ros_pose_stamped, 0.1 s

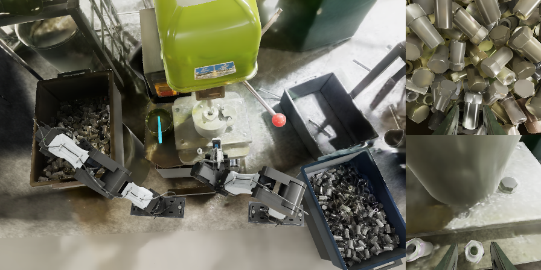R 227 12 39, 82 5 -58, 7 -100 1, 39. L 163 501 95, 8 -7 -99, 73 -68 11, 29. Camera -93 14 1183, 32 5 -95, 6 -100 -3
right_pose: {position: {x: 0.2273, y: 0.0116, z: 0.0388}, orientation: {x: -0.887, y: -0.034, z: -0.460, w: 0.010}}
right_gripper: {position: 0.0394}
left_pose: {position: {x: 0.1633, y: 0.5006, z: 0.0954}, orientation: {x: 0.916, y: 0.397, z: 0.024, w: 0.049}}
left_gripper: {position: 0.0293}

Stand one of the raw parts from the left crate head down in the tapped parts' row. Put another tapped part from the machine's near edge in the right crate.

right_gripper: {position: 0.0396}
left_pose: {position: {x: 0.1631, y: 0.5002, z: 0.0949}, orientation: {x: 0.912, y: 0.406, z: 0.024, w: 0.050}}
left_gripper: {position: 0.0301}
